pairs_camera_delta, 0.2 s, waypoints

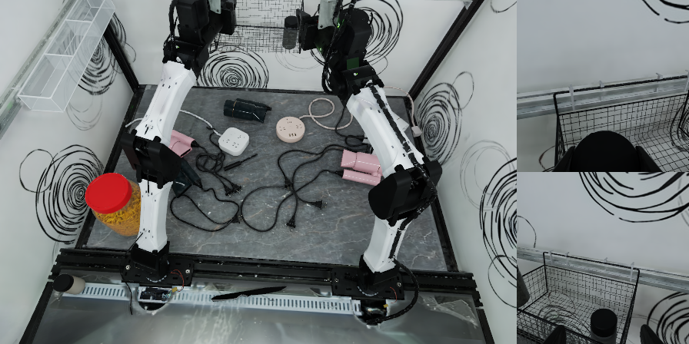R 127 -393 687, -32 -85 42, 95 -28 15, 54. L -87 -457 752, 32 -81 50, 95 28 -16, 42. Camera 870, 0 -50 -87

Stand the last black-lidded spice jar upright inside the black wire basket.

R: position x=+0 y=+0 z=+0 rotation rx=+0.0 ry=+0.0 rz=-0.1 grip=+1 | L: position x=+3 y=+3 z=+26 rotation rx=-2.4 ry=-1.0 rz=+0.6 grip=-7
